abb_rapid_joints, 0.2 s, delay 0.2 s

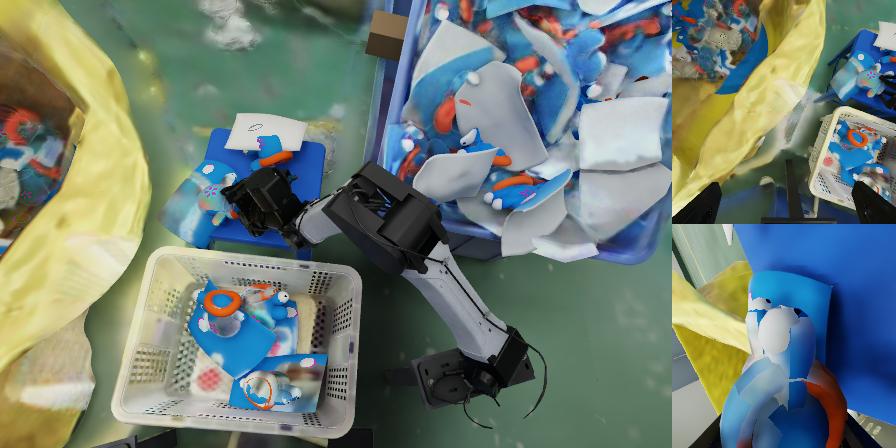R joints 37 148 78 32 -6 93, 448 28 479, 56 56 -61, -53 -33 -78, 67. L joints 14 77 97 -84 6 10, 274 380 877, 44 0 -90, 3 -100 1, 95. Camera 53 -8 1300, 34 -19 -92, -24 -96 11
T_ROB_R: MoveAbsJ [36.9,148.3,78.0,32.1,-6.1,92.8], vmax, fine, tool0;
T_ROB_R: g_MoveTo 66.7;
T_ROB_L: MoveAbsJ [13.6,77.3,96.8,-83.9,6.0,10.4], vmax, fine, tool0;
T_ROB_L: g_MoveTo 94.6;

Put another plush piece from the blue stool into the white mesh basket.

T_ROB_R: MoveAbsJ [36.2,140.3,74.2,27.6,-7.2,92.4], vmax, fine, tool0;
T_ROB_R: g_MoveTo 26.2;
